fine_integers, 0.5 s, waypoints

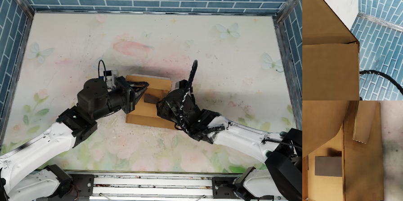R 278 -38 51, 50 41 -76, -11 -84 -52, 47. L 294 31 200, 56 -78 -30, 41 -5 91, 2. Camera 0 9 839, 36 0 -93, 2 -100 0
27826,-3804,5128,-25345,3370,-6409,4716,29421,3132,20040,16739,8477,2144,209

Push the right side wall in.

27784,-3923,4967,-25375,3154,-6209,4832,29465,3141,20037,16737,8529,2182,0
